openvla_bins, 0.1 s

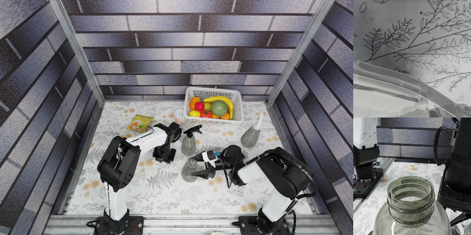R 71 216 776, -99 10 -3, -10 -79 61, 63. L -60 225 897, -3 68 74, 97 20 -14, 31. Camera 884, 0 -63 -77

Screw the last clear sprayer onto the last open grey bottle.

128 124 115 128 136 136 56 130 121 112 137 137 127 0
